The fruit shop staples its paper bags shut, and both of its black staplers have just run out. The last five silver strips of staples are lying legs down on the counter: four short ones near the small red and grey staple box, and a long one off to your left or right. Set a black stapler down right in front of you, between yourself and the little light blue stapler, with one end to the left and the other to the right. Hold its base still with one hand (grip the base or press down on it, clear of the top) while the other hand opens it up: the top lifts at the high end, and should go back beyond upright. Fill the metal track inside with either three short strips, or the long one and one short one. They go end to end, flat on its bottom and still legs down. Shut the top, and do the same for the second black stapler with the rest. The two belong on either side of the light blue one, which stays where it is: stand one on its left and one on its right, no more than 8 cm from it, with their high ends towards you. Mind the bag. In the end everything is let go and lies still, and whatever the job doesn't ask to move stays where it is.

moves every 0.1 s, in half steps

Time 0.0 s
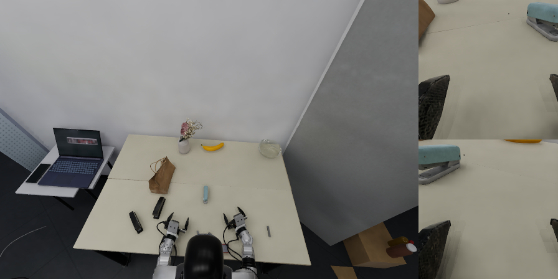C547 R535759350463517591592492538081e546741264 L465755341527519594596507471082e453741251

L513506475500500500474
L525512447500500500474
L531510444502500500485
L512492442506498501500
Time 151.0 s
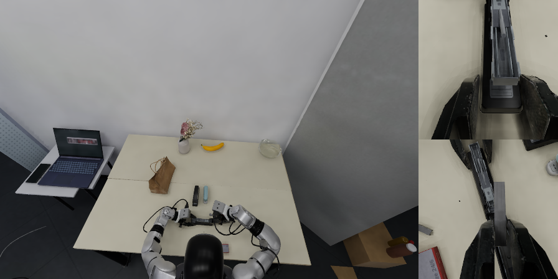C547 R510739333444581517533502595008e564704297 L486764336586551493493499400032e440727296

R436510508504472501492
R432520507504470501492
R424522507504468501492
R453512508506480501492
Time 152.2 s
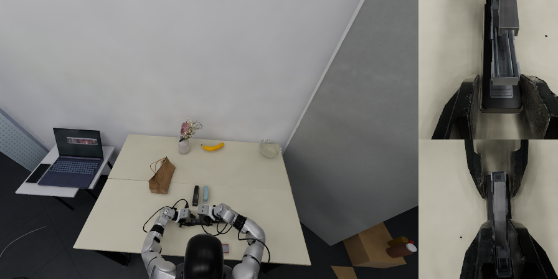C547 R494752334442581504511503599008e552709304 L486764336586551493493499400032e440727296

R480504502505494503492
R480506504505494503492
R482500504504494501492
R486496503504496501492
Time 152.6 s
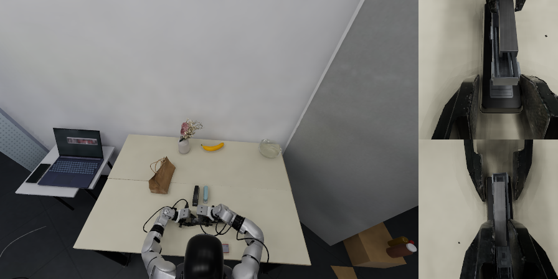C547 R492754334442581504510503599008e551711304 L486764336586551493493499400032e440727296

R488492503504496501492
R489488505505496503492
R488488503505496503492
R489488505505496503492
R488488503505496503492
R488488503505496503492
R488488503505496503492
R488488503505496503492
R488488503505496503492
R491490504505496503492
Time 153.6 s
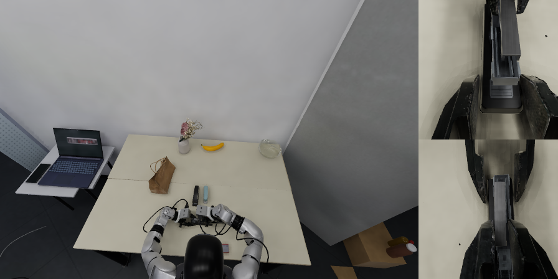C547 R492754334441581504509502600009e550711304 L486764336586551493493499400032e440727296

R493492504
R496494501
R498496500
R498496500
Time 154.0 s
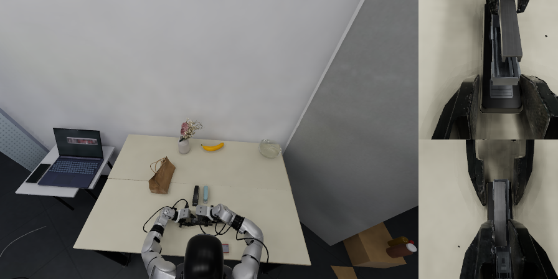C547 R491753334441580504508501600009e550710305 L486764336586551493493499400032e440727296

R498496502
R498496502
hold
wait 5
R502506502
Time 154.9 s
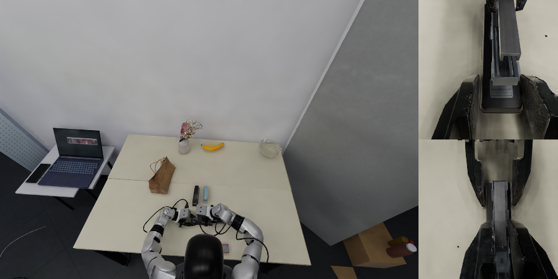C547 R491753335441580504508501600009e550710305 L486764336586551493493499400032e440727296

R504512501502498500492
R506512501
R506516499
R506514499
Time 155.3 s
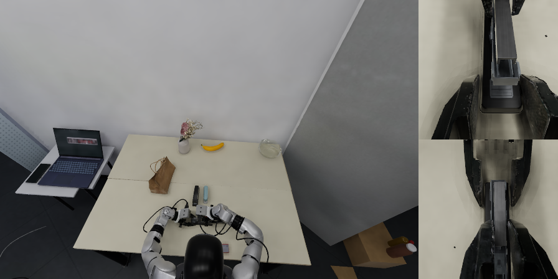C547 R491753335440580505507499600009e550711304 L486764336586551493493499400032e440727296

R506516499
R503516495
R503516497
R503518495
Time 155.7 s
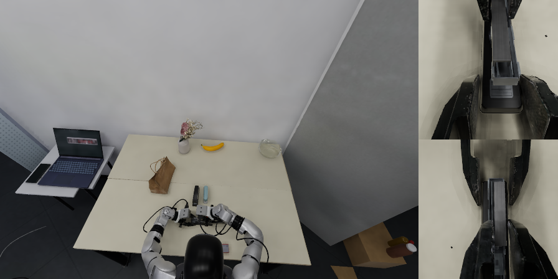C547 R491754336440580505507499600009e550711304 L486764336586551493493499400032e440727296

R505520495
R500500500500500500492
R500500500
hold
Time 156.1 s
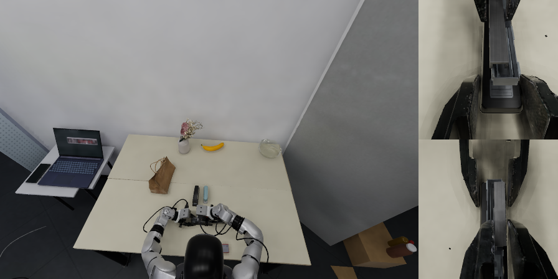C547 R491754336439579506507498600009e550711304 L486764336586551493493499400032e440727296

hold
hold
R502498498
R500496498
R503498495498498498492
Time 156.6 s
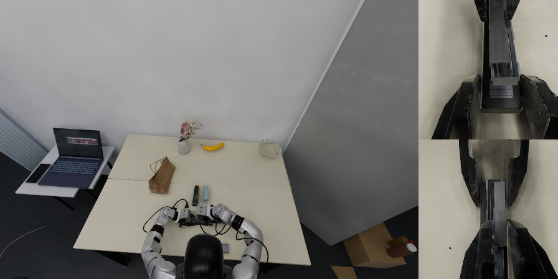C547 R491754336440580505507498600009e550711304 L486764336586551493493499400032e440727296

R506502490495498497492
R506504490
R507504494
R506502499
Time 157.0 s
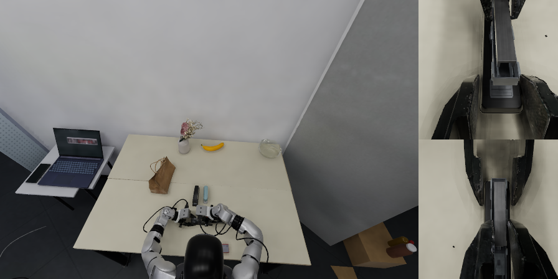C547 R491754335440580504506500600009e550711304 L486764336586551493493499400032e440727296

R506502499
R506502499
R506502499
R506502499
R506502501
R506502501
R504502499
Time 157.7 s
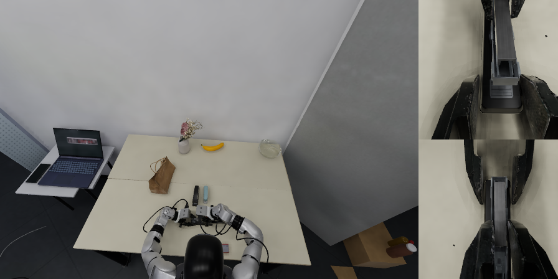C547 R492754335441580504506500600009e550711304 L486764336586551493493499400032e440727296

hold
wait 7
R502500500
R504502499500502500492
R504504499
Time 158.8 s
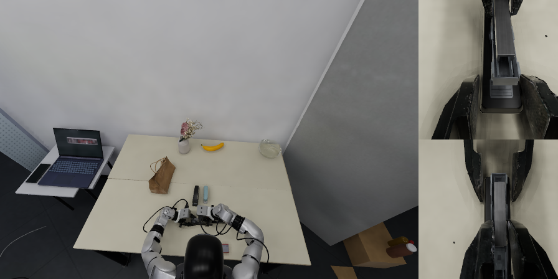C547 R492754335441581504506500600009e551711304 L486764336586551493493499400032e440727296

R502506500
R500508500
R500510500
R500512500
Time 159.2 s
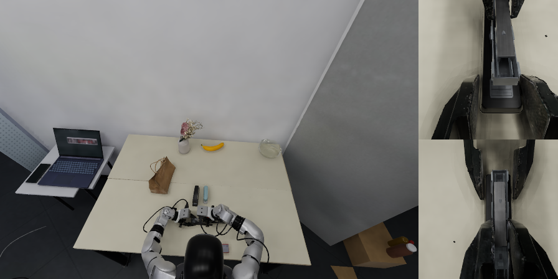C547 R493755335441581504507500600009e551711304 L486764336586551493493499400032e440727296

R498512500
R498512500
R500514500
R500500500
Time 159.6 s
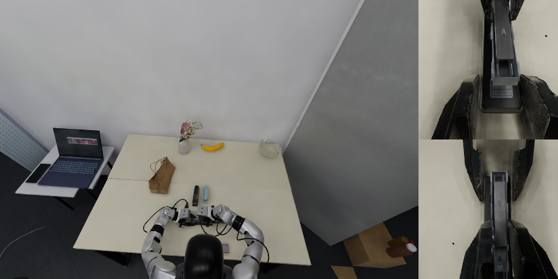C547 R492755335440580504506500600009e551711304 L486764336586551493493499400032e440727296

R500500500500500500492
hold
hold
hold
R500502500500500500516
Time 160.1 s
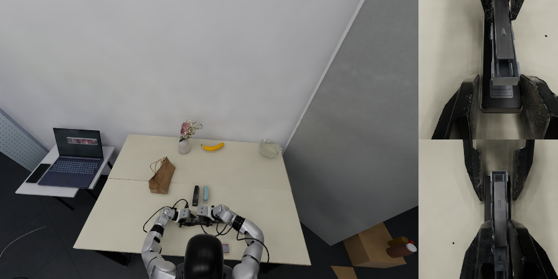C547 R492755335440580504507500600010e551711304 L486764336586551493493499400032e440727296

R500502500500500500516
R500502500500500500513
hold
hold
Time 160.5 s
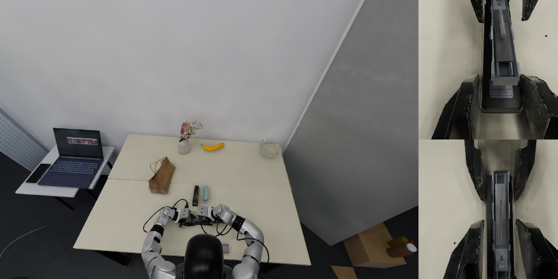C547 R492756334440580503507501600023e551712304 L486764336586551493493499400032e440727296

hold
hold
R503480497502498500500
R510460490502494500500
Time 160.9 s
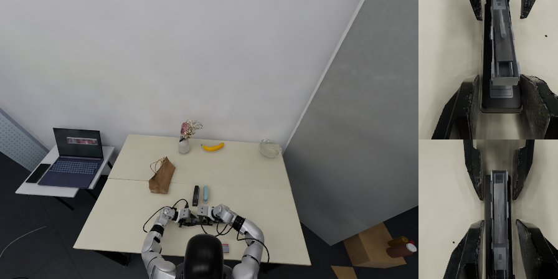C547 R493754335440580504506500600023e552711304 L486764336586551493493499400032e440727296

R518466461501482496500
R520484434497470495500
R520504416496460493500
R523516411498458492500
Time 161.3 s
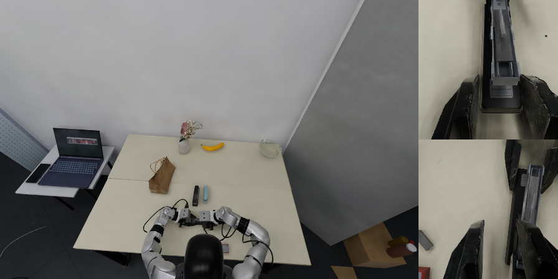C547 R497751325443582494490500599023e557708302 L486764336586551493493499400032e440727296

R515514439499472494500
R515516446501474494500
R515516448501474494500
R519518445501474494500
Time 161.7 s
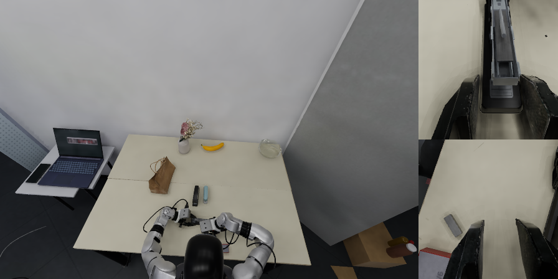C547 R499754315447584486474500596023e560708300 L486764336586551493493499400032e440727296

R514520454501478496500
R512520462499482496500
R512518469499486496500
R511516475499488496500
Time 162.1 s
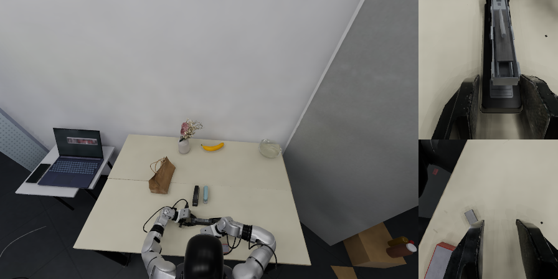C547 R501756310451585482464499593023e562708298 L486764336586551493493499400032e440727296

R509514477500490498500
R508512480500492498500
R510512479499492496500
R508512482499492496500
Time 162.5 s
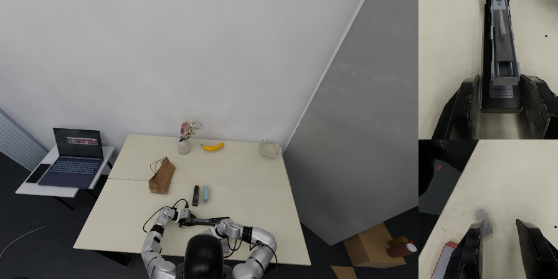C547 R501758307452585480459499591023e562708297 L486764336586551493493499400032e440727296

R509512484500494498500
R508508488
R506506490
R505504495
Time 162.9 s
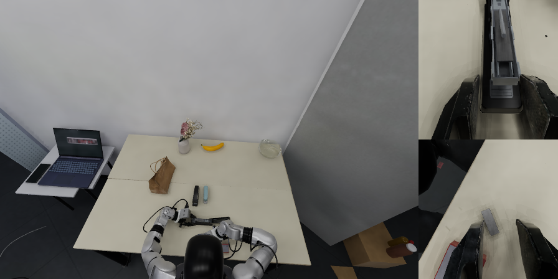C547 R502759306453586479457499590023e563708297 L486764336586551493493499400032e440727296

R505504495
R505504495
R503504495
R505504495
R505504495
R505504495
R505504495
R505504495
R503504497
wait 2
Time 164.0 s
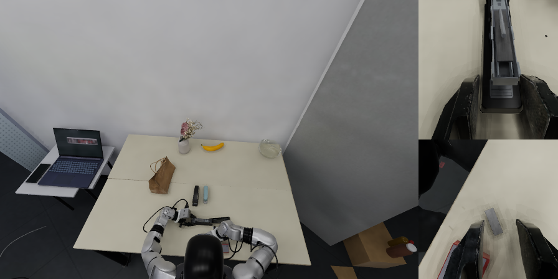C547 R502759305453586478457500590023e563709297 L486764336586551493493499400032e440727296

hold
R500506498498502498505
R501510494498502498505
R501512494
R498514492
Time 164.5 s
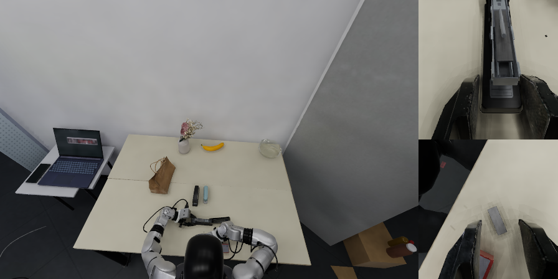C547 R503761304454586478459501591028e563709296 L486764336586551493493499400032e440727296

R496516493500502500500
R496512493
R497512497
R497514497
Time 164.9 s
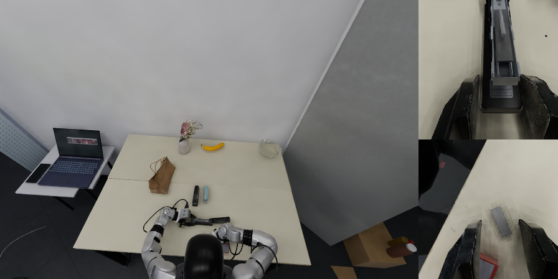C547 R503763304454586479460501592028e563710296 L486764336586551493493499400032e440727296

R496512499
R493512497
R496512499
R495514497
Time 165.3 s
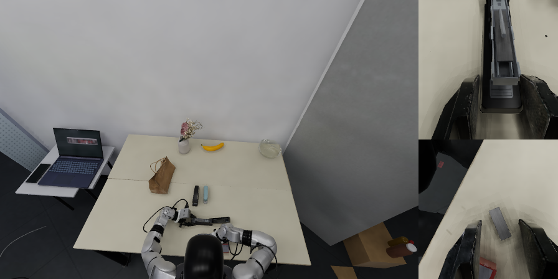C547 R503764304453586479459500591028e563711295 L486764336586551493493499400032e440727296

R500500500
R500500500500500500500
R500498498
hold
R502500500500500500495
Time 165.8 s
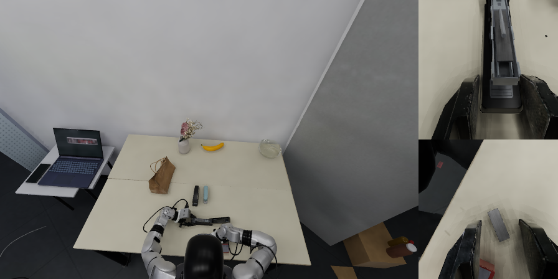C547 R502764304453586479459499591027e563711296 L486764336586551493493499400032e440727296

R502500500500500500495
R500500500500500500495
R500500500500500500495
R500500500500500500495
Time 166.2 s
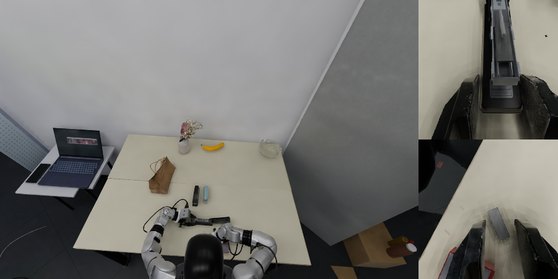C547 R503764304453586479459499591020e563711295 L486764336586551493493499400032e440727296

R500500500500500500495
R500500500500500500495
R500500500500500500495
R500500500500500500495
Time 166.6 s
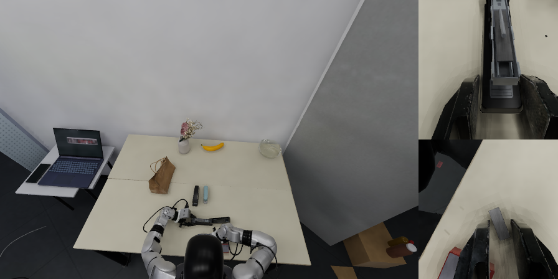C547 R503764304453586479459499591013e563711295 L486764336586551493493499400032e440727296

R500500500500500500495
R500500500500500500495
R500500500500500500495
R500500500500500500495
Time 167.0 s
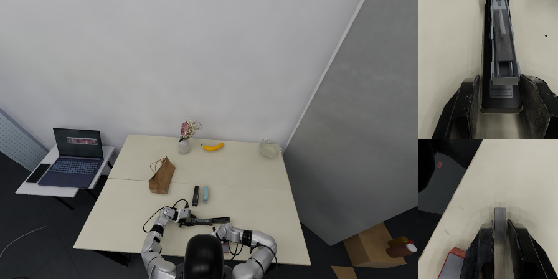C547 R503764304453586479459499591008e563711295 L486764336586551493493499400032e440727296

R500500500500500500495
R500500500500500500495
R500500500500500500508
hold
hold
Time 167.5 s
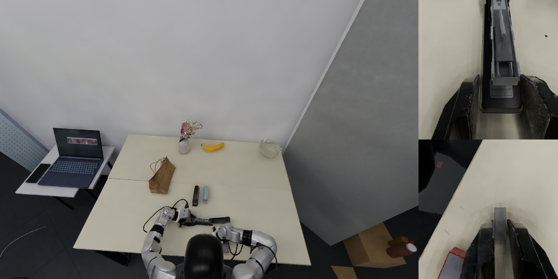C547 R503764304453586479459499591008e563711295 L486764336586551493493499400032e440727296

hold
R500500498500500500490
hold
hold
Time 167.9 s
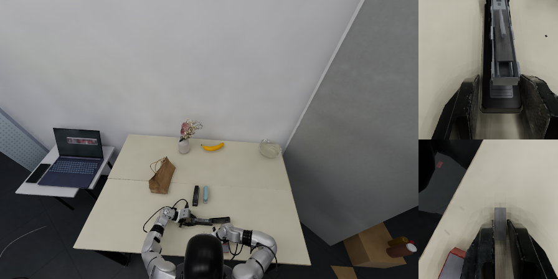C547 R503764304453586479458499591008e563711295 L486764336586551493493499400032e440727296

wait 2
R500486500
R500474500
R498450519500508498493
R495436534499516496493
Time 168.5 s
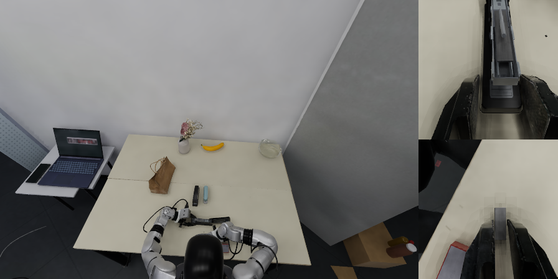C547 R503760306453587482461498592008e563709296 L486764336586551493493499400032e440727296

R494444557500526492493
R495462569502532489493
R493480553500524492493
R494486557500526492493
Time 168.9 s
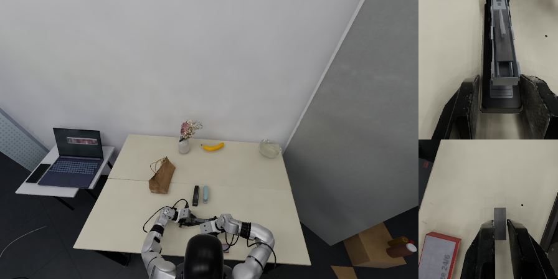C547 R502754316457590490475499597008e559706301 L486764336586551493493499400032e440727296

R495486561500528490493
R495488550500524492493
R497490544500524492493
R495492540501520494493
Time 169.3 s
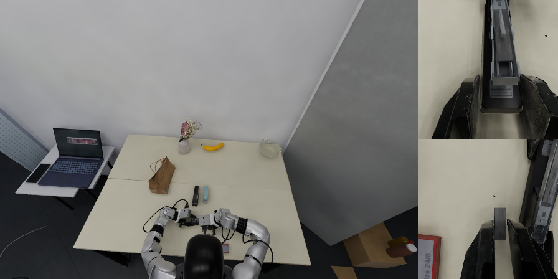C547 R502753324461592496489500599008e555705304 L486764336586551493493499400032e440727296

R491490543501520494493
R496492536501516494493
R496496529501512496493
R497498523501510496493
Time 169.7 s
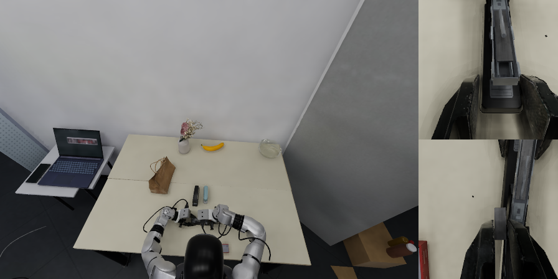C547 R502753330464593499498500600008e551704306 L486764336586551493493499400032e440727296

R495500522501510496493
R495498522501508496493
R495498524502508498493
R497498523503508497493
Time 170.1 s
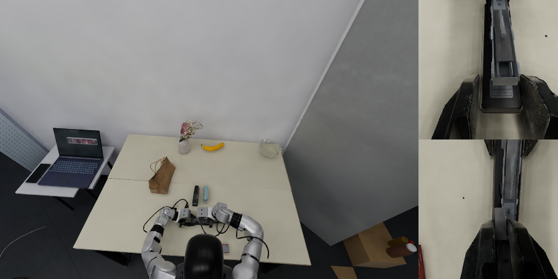C547 R502754332467594500504501600008e549704307 L486764336586551493493499400032e440727296

R496498517503504497493
R497496513
R496494511
R495492507
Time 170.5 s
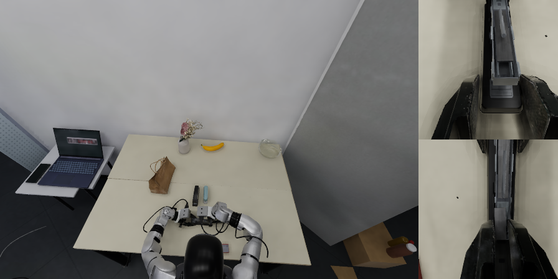C547 R502754333468595501506501600008e548704307 L486764336586551493493499400032e440727296

R493492508
R493492506
R493492506
R493492506
R493492506
R493492506
R495494505
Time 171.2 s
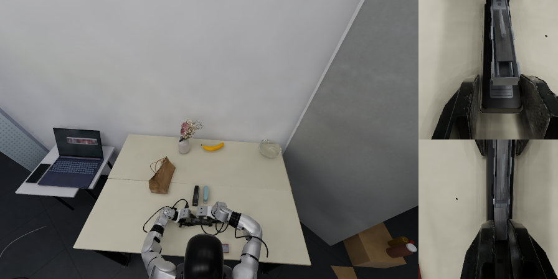C547 R502754334468595501505500600008e548704308 L486764336586551493493499400032e440727296

R497496505
R497496503
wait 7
R500506500
R500512500
